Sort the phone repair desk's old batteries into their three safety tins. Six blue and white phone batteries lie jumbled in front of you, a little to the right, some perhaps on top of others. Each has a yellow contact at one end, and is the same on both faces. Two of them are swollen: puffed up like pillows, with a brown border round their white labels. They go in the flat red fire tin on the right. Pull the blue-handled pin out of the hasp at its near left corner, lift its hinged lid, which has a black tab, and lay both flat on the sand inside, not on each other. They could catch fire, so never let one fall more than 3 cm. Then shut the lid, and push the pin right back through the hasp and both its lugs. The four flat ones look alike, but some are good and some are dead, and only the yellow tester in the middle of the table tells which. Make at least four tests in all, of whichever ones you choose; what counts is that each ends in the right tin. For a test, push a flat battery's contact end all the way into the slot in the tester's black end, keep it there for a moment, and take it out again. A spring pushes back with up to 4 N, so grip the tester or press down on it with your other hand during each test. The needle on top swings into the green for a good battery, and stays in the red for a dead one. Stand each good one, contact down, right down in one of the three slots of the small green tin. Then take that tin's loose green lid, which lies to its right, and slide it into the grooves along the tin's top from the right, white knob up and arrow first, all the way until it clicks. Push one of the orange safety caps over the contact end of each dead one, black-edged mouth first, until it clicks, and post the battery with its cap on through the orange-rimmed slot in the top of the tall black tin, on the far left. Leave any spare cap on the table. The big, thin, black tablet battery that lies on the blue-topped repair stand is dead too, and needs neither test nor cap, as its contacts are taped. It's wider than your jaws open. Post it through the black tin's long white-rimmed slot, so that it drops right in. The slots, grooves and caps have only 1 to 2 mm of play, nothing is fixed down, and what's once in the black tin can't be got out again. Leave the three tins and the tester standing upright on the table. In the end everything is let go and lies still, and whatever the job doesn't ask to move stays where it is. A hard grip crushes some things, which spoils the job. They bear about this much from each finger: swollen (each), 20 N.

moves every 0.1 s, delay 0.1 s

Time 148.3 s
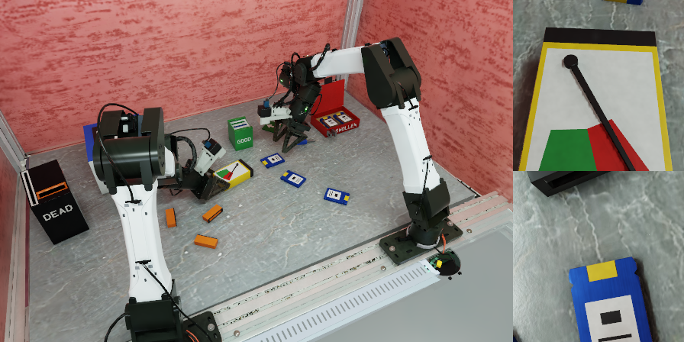C542 R513660451458585469475522594067 L472670425565558550561499421060

R501487508482547486500
R501487509484546486500
R501489509484546486500
R501488510484549485500
R501487511484551485500
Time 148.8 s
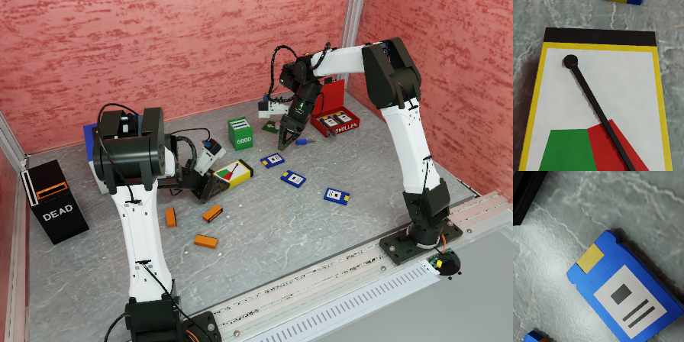C542 R514659451459586470532545583067 L472670425565558550561499421060

R501486512482558483500
R501485512481563482500
R501484513480567481500
R502483513480570480500
R502483513481571480500
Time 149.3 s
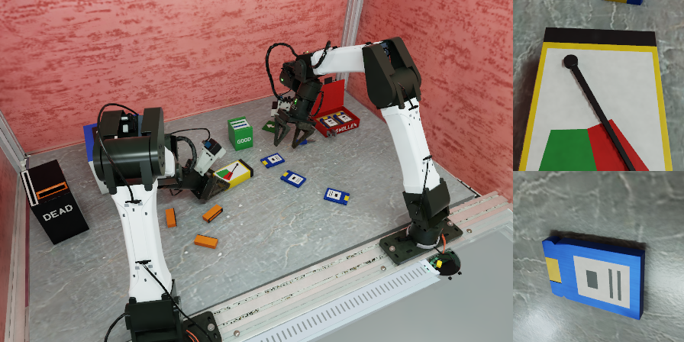C542 R515659453461588474586545524067 L472670425565558550561499421060

R502483513481572480500
R502483513482572481500
R502482513483572481500
R502483513486566483500
R501482512489560485500
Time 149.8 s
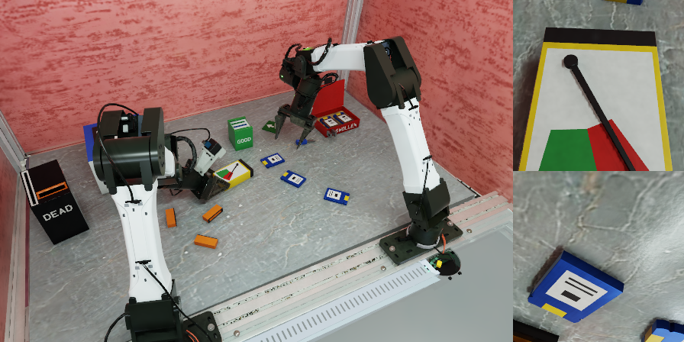C542 R517658455466592479580516441067 L472670425565558550561499421060

R500483512494545489500
R499483511498533493500
R498484511501520496500
R497485510504512498500
R497486509505507499500
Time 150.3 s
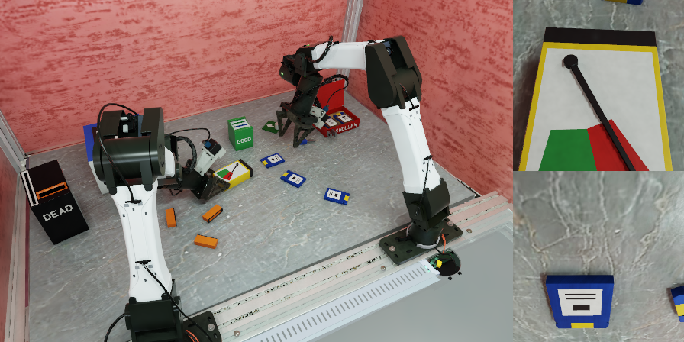C542 R518657456469593482552500414067 L472670425565558550561499421060

R498487509506504499500
R497487509506502500500
R497487509506501500500
R497488507506501501500
R498491504504500500500
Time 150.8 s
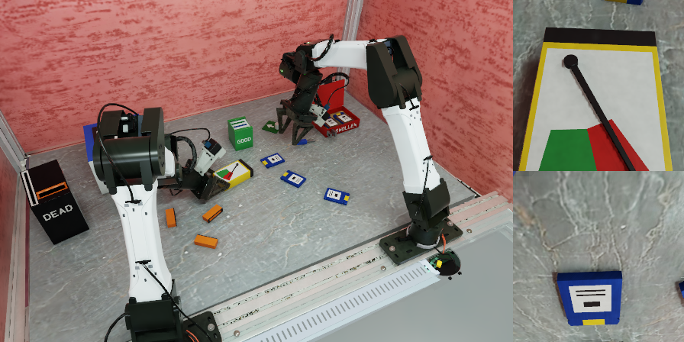C542 R518655458468594485549503413067 L472670425565558550561499421060

R499497502
R500502502
R501504501
R500504500
R500504500
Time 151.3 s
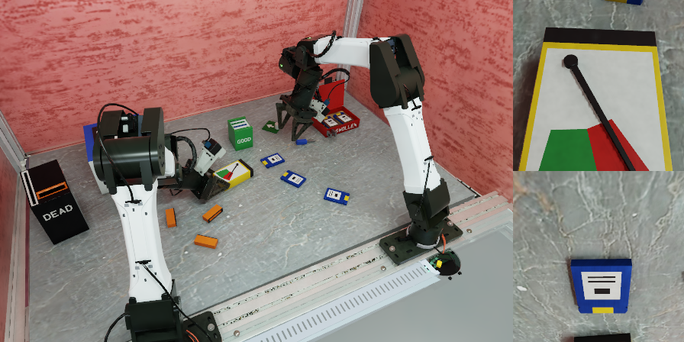C542 R518653459469594488549505413067 L472670425565558550561499421060

R500504500
R500504500
R500504500
R500504500
R500504500
R500504500
R500503500
R500504500
R500503500
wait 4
R497506499
R493513497
R487525494500499500500
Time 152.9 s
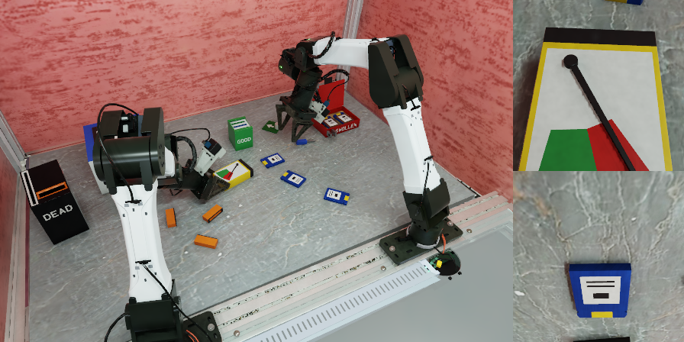C542 R517654459469594488549505413067 L472670425565558550561499421060

R482536489499498500500
R484538489
R488534493
R493526498
R496521500
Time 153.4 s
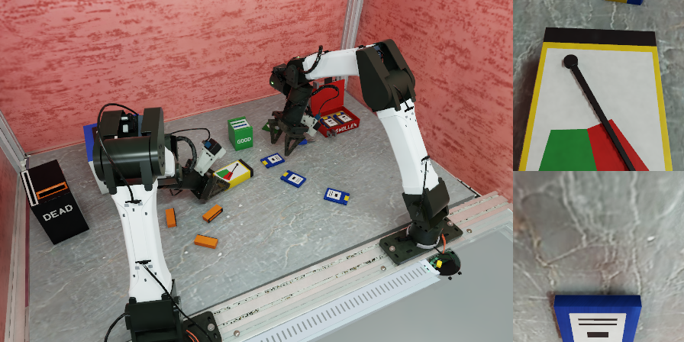C542 R512666456469594486551504414067 L472670425565558550561499421060

R497520499
R498520497
R499518496
R500515496
R500510496
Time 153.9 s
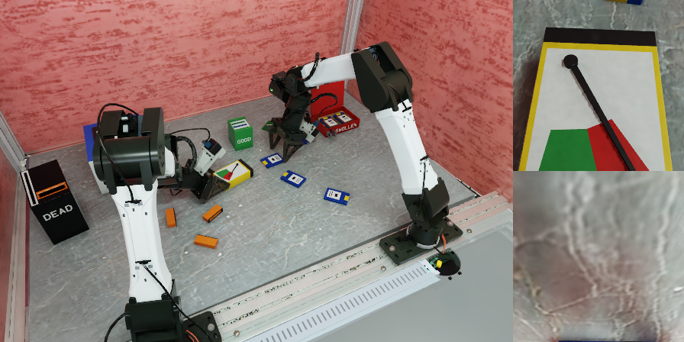C542 R512671457469594487551505414067 L472670425565558550561499421060

R500508495
R501506495
R501507494
R502506493
R502506494
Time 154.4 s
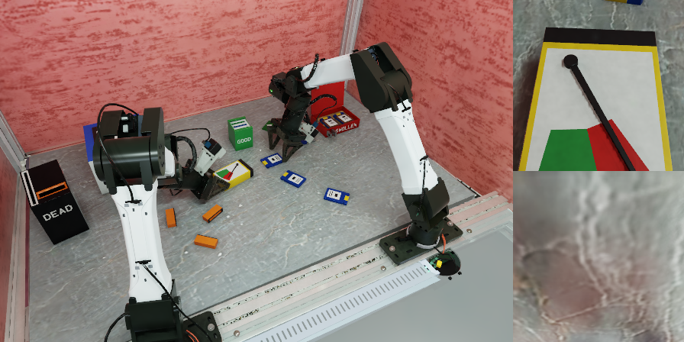C542 R512672457468594487551505414067 L472670425565558550561499421060

R501505494
R500503497
R500502498
hold
hold
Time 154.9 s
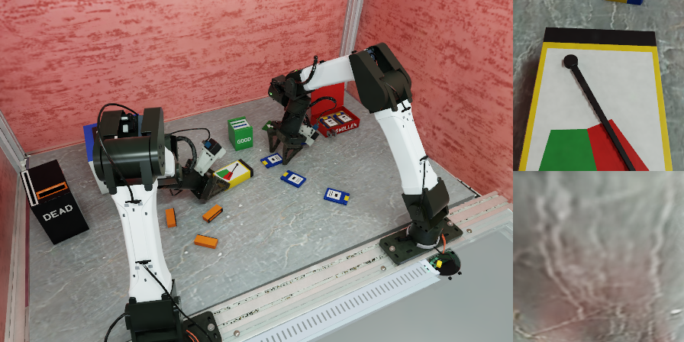C542 R512673455469594486550504414067 L472670425565558550561499421060

hold
hold
R500500500500499500494
R500500500500499500494
R500500500500499500487
R500499501501499500487
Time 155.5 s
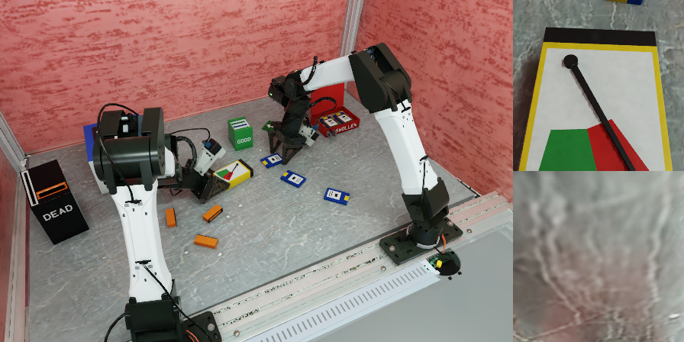C542 R512673455469594486550504414054 L472670425565558550561499421060

R500499501501500500487
R500499501501500500487
R500499500500500500487
R500499500500500500487
R500499500500500500487
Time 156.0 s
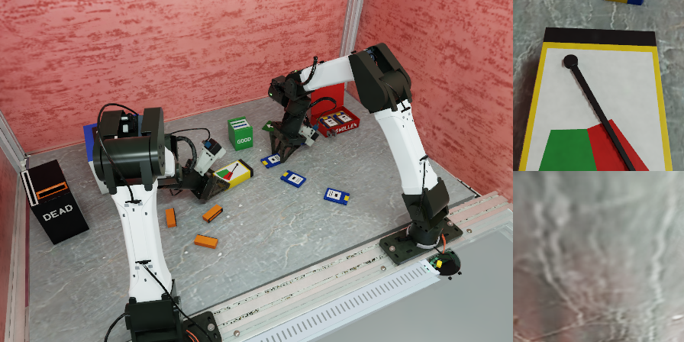C542 R512673455469594487550504414041 L472670425565558550561499421060

R499499500500500500494
R499499500500500500494
R499499500500500500494
R499499501500500500504
R499499500
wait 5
R500499501
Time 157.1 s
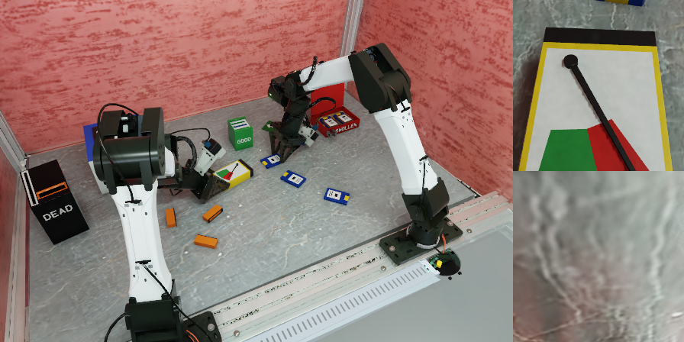C542 R511673455469594486551504414041 L472670425565558550561499421060

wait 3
R499494503501500501500
R498488505502500502500
R497479506503500502500
R496471506503500503500
R494468501506495502500
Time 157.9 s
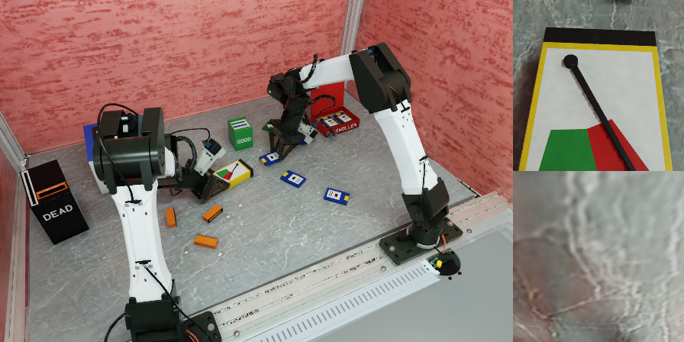C542 R510670457468594487551506414041 L472670425565558550561499421060

R492466495509490501500
R492470498517480499500
R490471504526473498500
R488468528542462496500
R487466550555453494500
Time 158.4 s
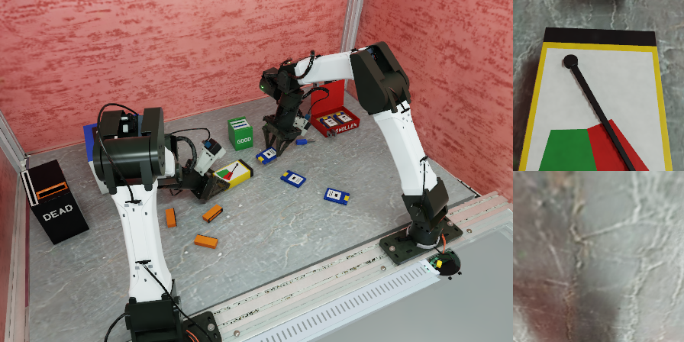C542 R506664457474597501573520435041 L472670425565558550561499421060

R480457552561449490500
R474449545563449487500
R462438523561450485500
R453428506560451484500
R453426495554458487500
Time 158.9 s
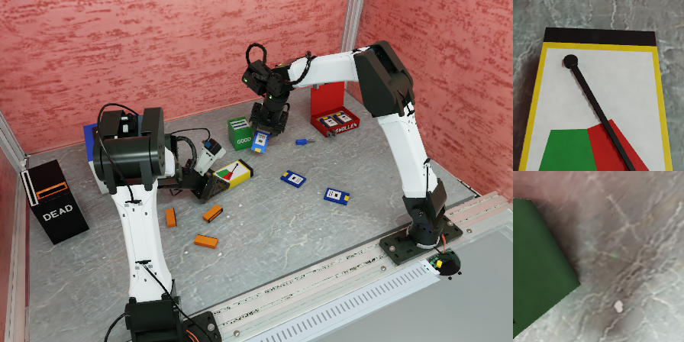C542 R494654463474588541596526504041 L472670425565558550561499421060

R457428490548466490500
R481438508538480493500
R501447525531491495500
R511457530522498498500
R514463528517502501500
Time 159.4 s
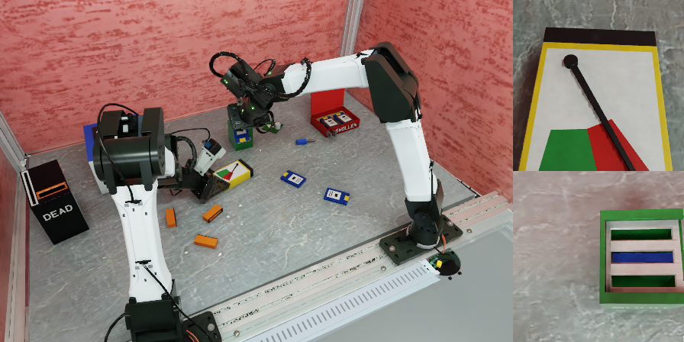C542 R484640460468571563590503543041 L472670425565558550561499421060

R509468519513502503500
R505470512510501505500
R503471509509501506500
R502471509508502507500
R502471509508502507500
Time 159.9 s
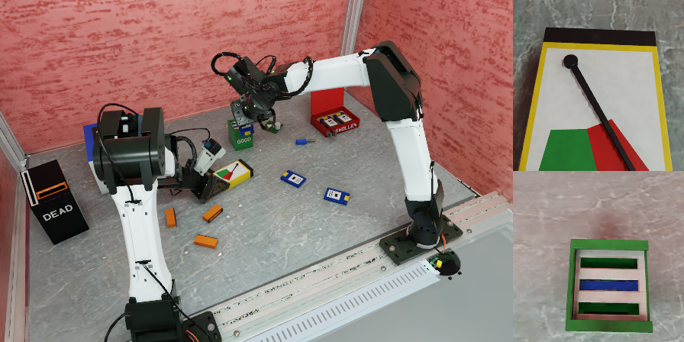C542 R486640462470570565590499543041 L472670425565558550561499421060

R502471508507502507500
R502474508506502507500
R501482507505501505500
R500493504503501502500
R499503501
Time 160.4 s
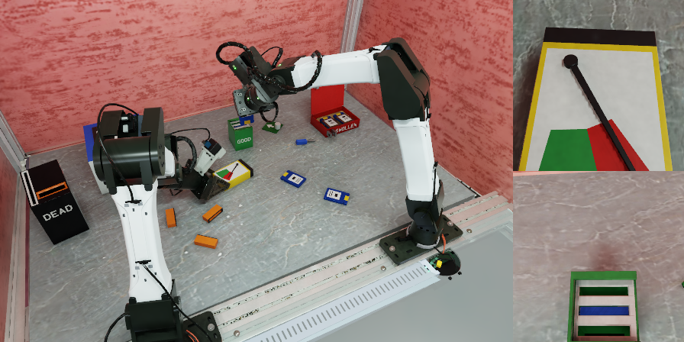C542 R486631465466562571591503541041 L472670425565558550561499421060

R499507499
R499507498
R499507498
R499506499
R499506499
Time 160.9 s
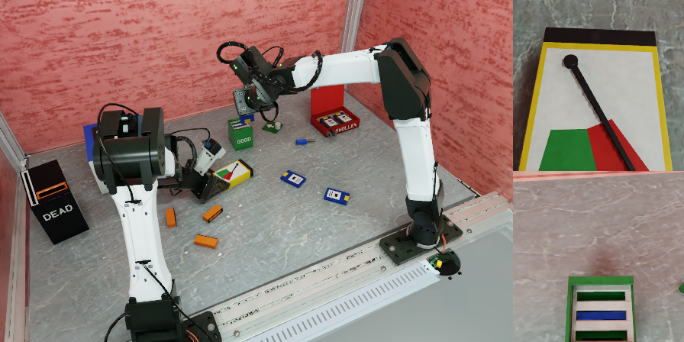C542 R487631465466562571591502541041 L472670425565558550561499421060

R499506500
R499505500
R499505500
R499505500
R499505500
R500503500
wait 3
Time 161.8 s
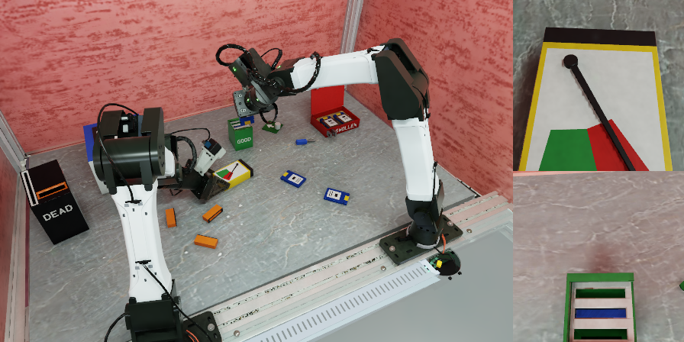C542 R486632465467563570591502541041 L472670425565558550561499421060

R498504505497498498500
R496509510494497496500
R484503529496497499500
R476495546499499503500
R479498542501499504500
R486505529501499504500
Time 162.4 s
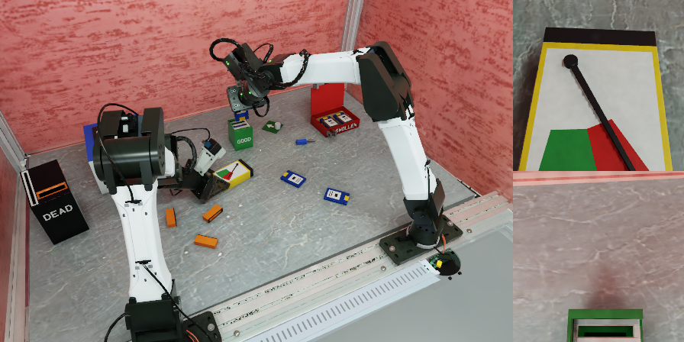C542 R481635478467564569591502540041 L472670425565558550561499421060

R493514514
R493514511500498502500
R493511509
R494508507
R496503506
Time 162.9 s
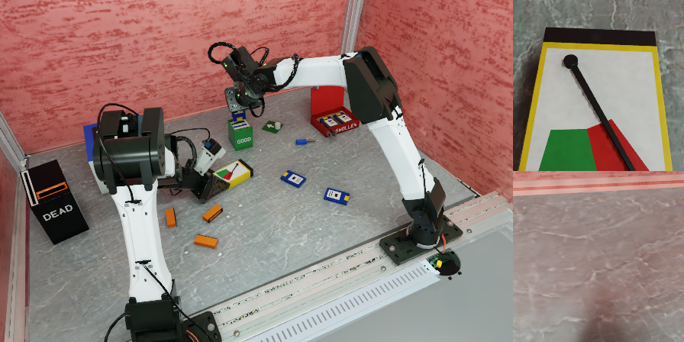C542 R480640481467565569591502541041 L472670425565558550561499421060

R497501504
R497502502
R498503502
R498503501
R498503501
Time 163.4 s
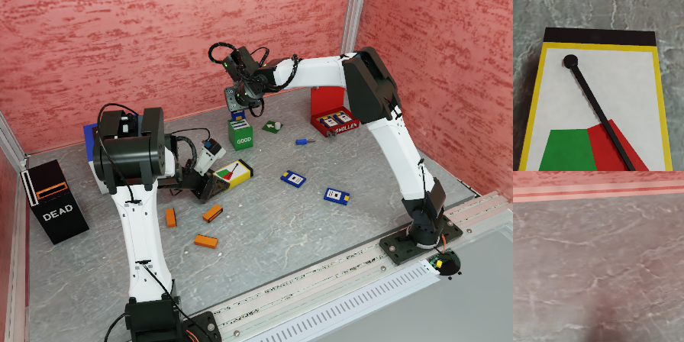C542 R479639482466564569591503542041 L472670425565558550561499421060

R499503501
R499502501
R500502501
hold
hold
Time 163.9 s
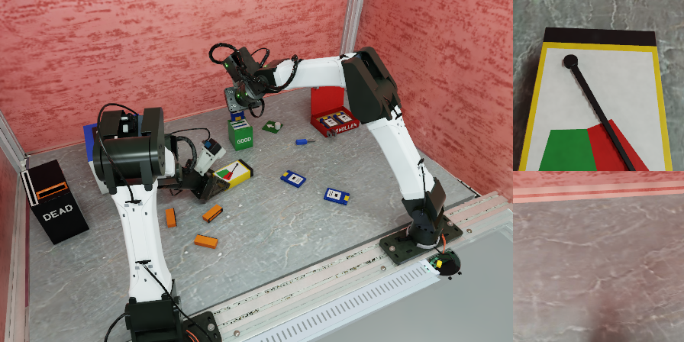C542 R479640482465564569591504542041 L472670425565558550561499421060

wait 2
R500502500499501499500
R500504500
R500507500499501498500
R500507500
R500506500499501498500
R500506500
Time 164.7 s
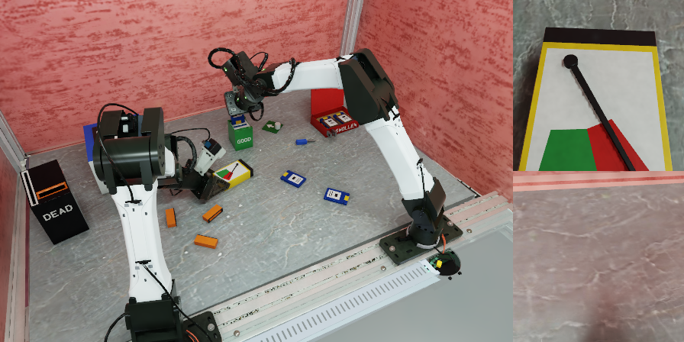C542 R479644482466565568591503542041 L472670425565558550561499421060

R499506499502500500500
R498505499504500501500
R499505498506500501500
R500504496506500502500
R502503494508500502500
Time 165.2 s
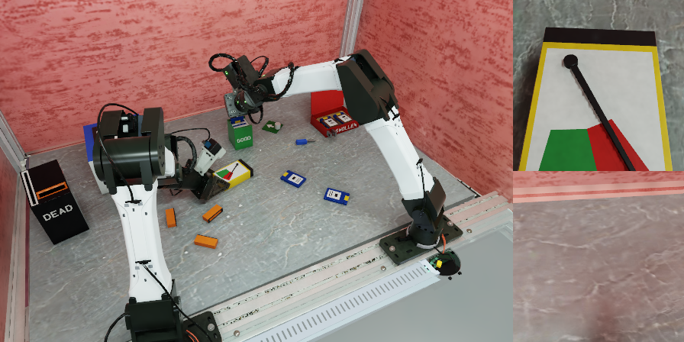C542 R478645484465559572591503542042 L472670425565558550561499421060

R504503491509500502500
R504503489510500502500
R504503489510500502500
R504502489510501503500
R504501490510501503500
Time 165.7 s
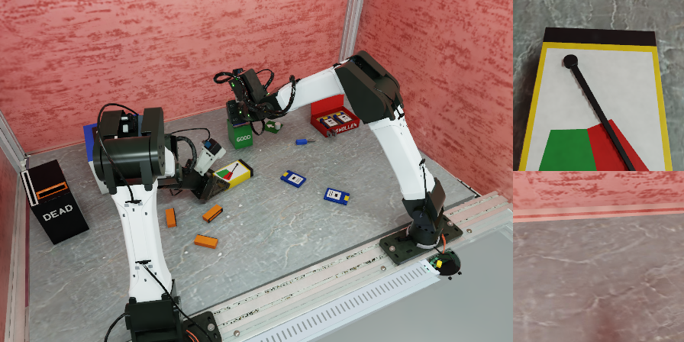C542 R479647482462547580591503542042 L472670425565558550561499421060

R503497491508501502500
R502495492506500501500
R502493494504500500500
R501492495
R501491496
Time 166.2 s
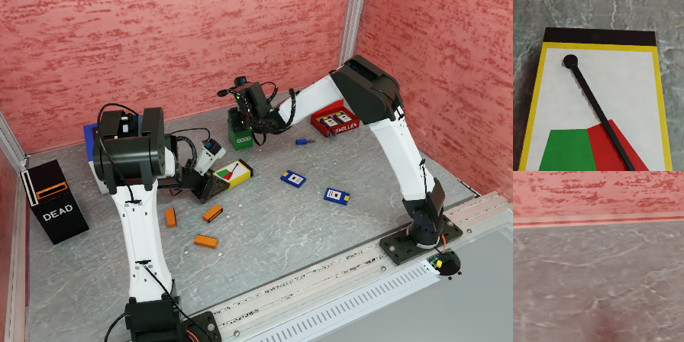C542 R479648481460540583591502542042 L472670425565558550561499421060

R501491496
R501491496
R501491496
R501491496
R501491497
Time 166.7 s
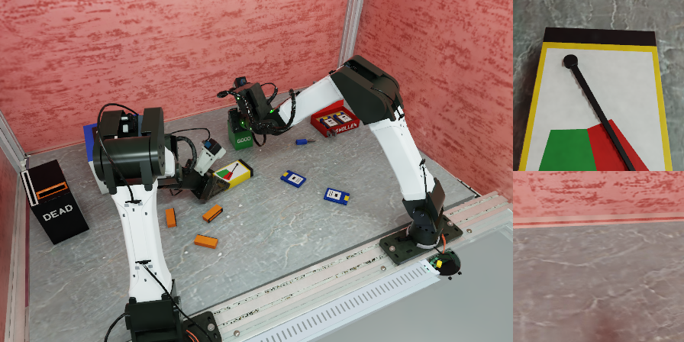C542 R480648480461540583591501542042 L472670425565558550561499421060

R500492498
R499492499
R499492500
R498492501
R498492502
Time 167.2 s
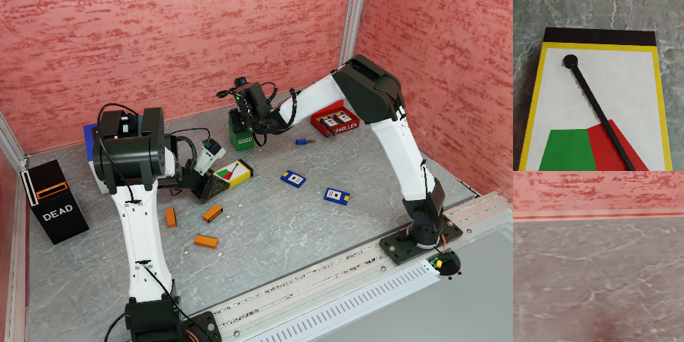C542 R480648479462541583591500542042 L472670425565558550561499421060

R498493502
R498493502
R498493502
R498493502
R498493502
R498493502
R498494502
R498496502
R498496501
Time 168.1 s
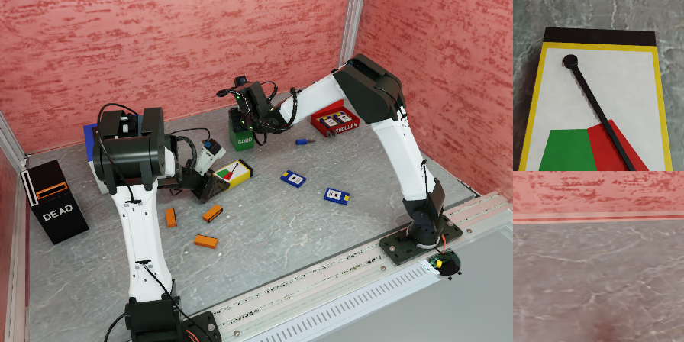C542 R480647479461540583591500542042 L472670425565558550561499421060

R498497502
R498497501
R499498501
R499498501
hold
hold
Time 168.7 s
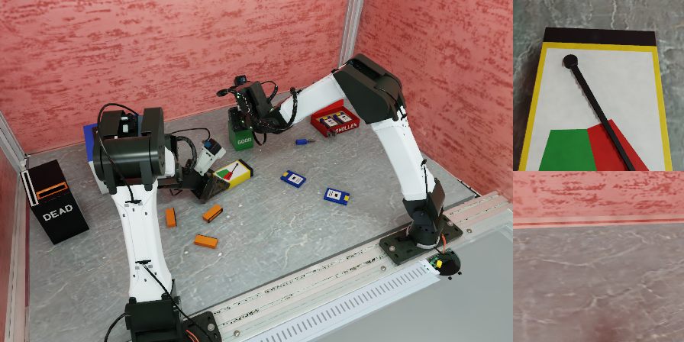C542 R480646479461540583591501542042 L472670425565558550561499421060

hold
R500502500
R503512496498500498500
R506521493498500496500
R506523493500500497500
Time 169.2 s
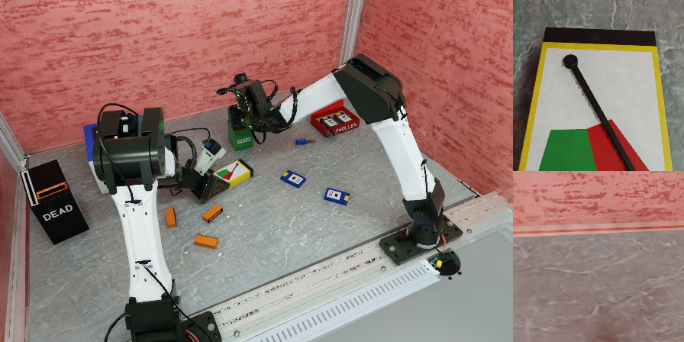C542 R479645480461538584591501542042 L472670425565558550561499421060

R506525493502500498500
R504521494503500499500
R502517496503500500500
R502518497
R502521497500499497500
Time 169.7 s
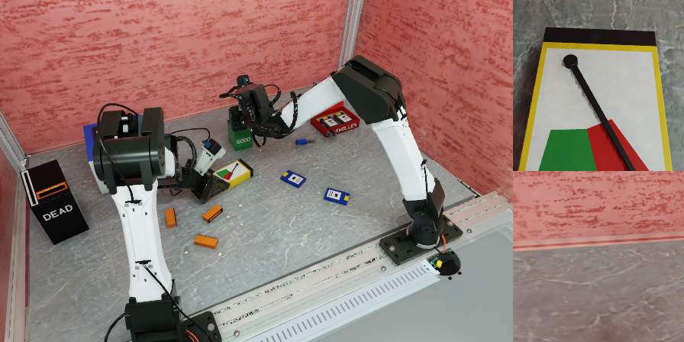C542 R479643480460530586591505541042 L472670425565558550561499421060

R503525496499499495500
R504528495498499494500
R505531495496499492500
R506534494496499491500
R505532495496499492500
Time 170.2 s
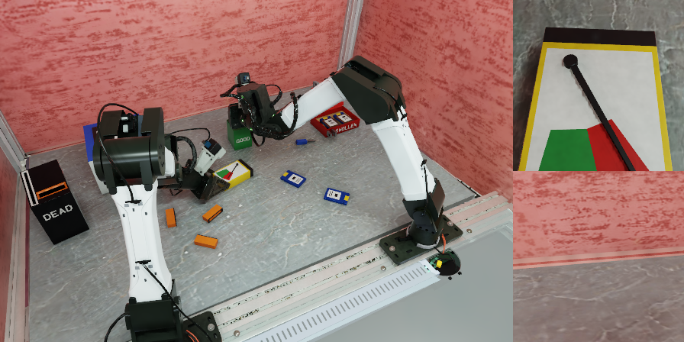C542 R479642480459528587591505542042 L472670425565558550561499421060

R503528496496499493500
R501522497497499495500
R501516498497500496500
R501510498498500497500
R501506499
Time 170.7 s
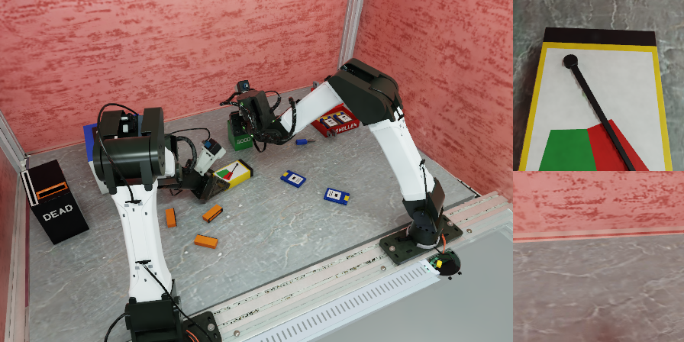C542 R480648479460532586591502542042 L472670425565558550561499421060

R501502499
hold
hold
hold
hold
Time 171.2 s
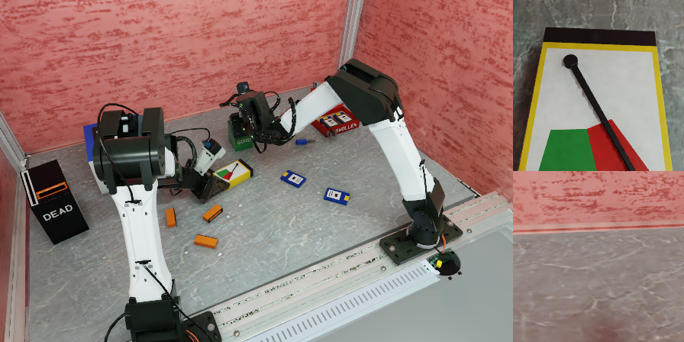C542 R480649479460533586591501542042 L472670425565558550561499421060

hold
R500500500500500500526
R500500500500500500526
R500499501500500500518
R500498501
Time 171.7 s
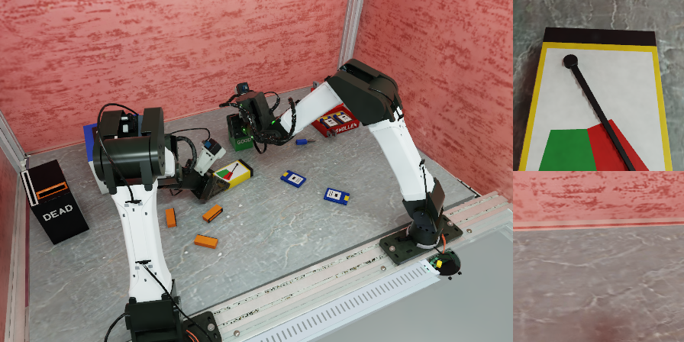C542 R480650478460534585591500542067 L472670425565558550561499421060

R500498501
R500497501
R499493501
R499488501501500502500
R500479497501500503500
R501469493502499504500
R509458483501498503500
R516447475501497502500
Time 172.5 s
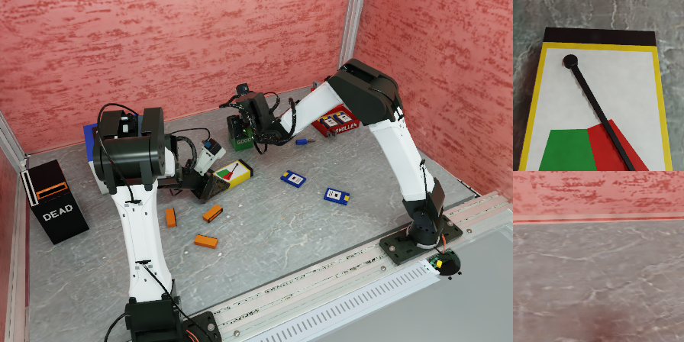C542 R482648475460536584590499543067 L472670425565558550561499421060

R533451466496493496500
R547464461491489490500
R556493450483482482500
R557516440477476477500
R558531434474474476500
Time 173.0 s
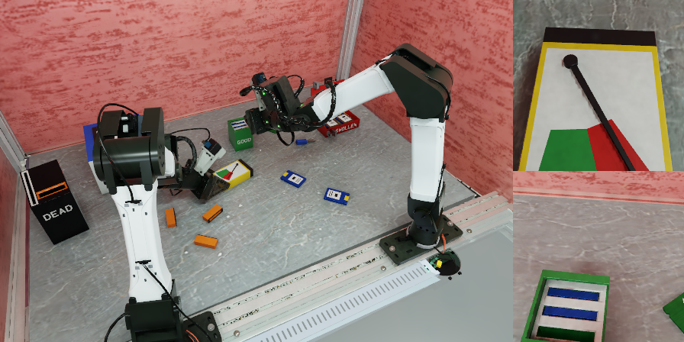C542 R498639460455550574583494555067 L472670425565558550561499421060

R559536428472474477500
R558534425472476481500
R558529425473477484500
R552522434477482489500
R547517443481486493500
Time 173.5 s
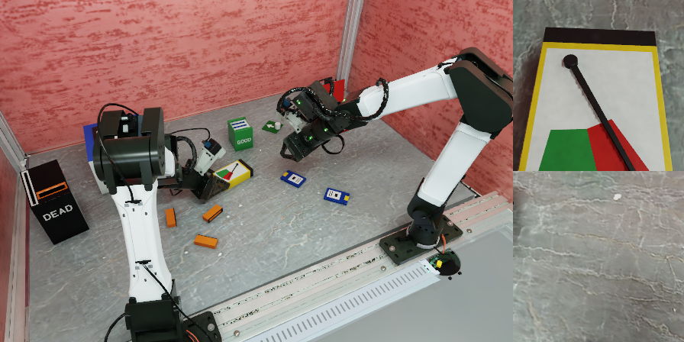C542 R522652433456580541564496577067 L472670425565558550561499421060

R534510458487490496500
R525505470491493499500
R513501483495495500500
R506498491496497501500
R502497495498498501500
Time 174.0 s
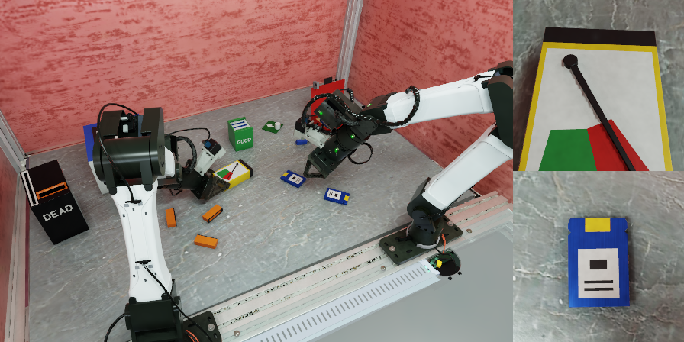C542 R531656423458586530558501581067 L472670425565558550561499421060

R501496497
R500496498
R500495498
R500495498
R500495499
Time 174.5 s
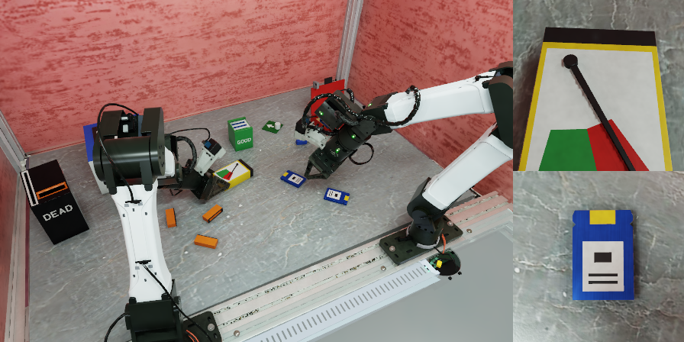C542 R532655422457586528558502582067 L472670425565558550561499421060

R500497500
hold
hold
hold
hold
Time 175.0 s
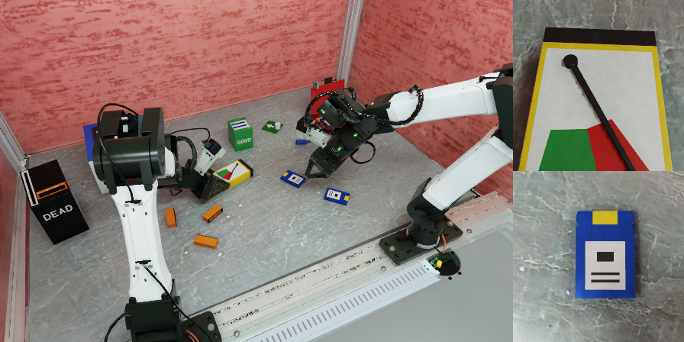C542 R532655422456585528557502582067 L472670425565558550561499421060

R495504504
R491509507
R482519514
R474525521
R475525521
R476518519503500505500
R480509516504500506500
